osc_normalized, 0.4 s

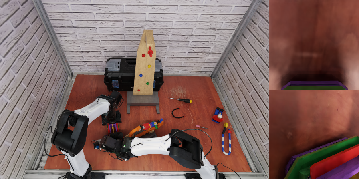R 210 176 45, 63 31 -71, 73 7 68, 0. L 298 192 46, 5 1 -100, 20 -98 0, 62. Camera -116 65 887, 63 -1 -78, 1 -100 1

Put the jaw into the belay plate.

[0.022, -0.003, 0.003, 0.004, -0.003, -0.005, 1.00, -0.013, -0.005, 0.003, -0.008, 0.007, -0.004, -0.69]
